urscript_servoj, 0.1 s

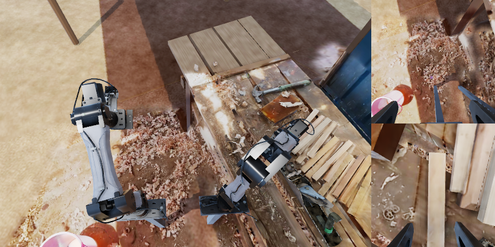R joints -53 97 58 -25 -4 -11, 248 -478 44, 32 -29 -90, -66 -75 1, 55. L joints 12 77 100 -85 7 11, 274 218 303, 46 -2 -89, -2 -100 1, 92. Camera -142 -24 984, 49 -1 -87, -6 -100 -2
servoj([-0.9242, 1.7004, 1.0193, -0.4297, -0.0678, -0.1954]) # right
rq_move(103) # right
servoj([0.2083, 1.3385, 1.7400, -1.4884, 0.1298, 0.1977]) # left
rq_move(0) # left

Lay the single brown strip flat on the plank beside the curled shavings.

servoj([-0.9374, 1.7585, 0.9755, -0.3679, -0.0757, -0.1974]) # right
rq_move(100) # right
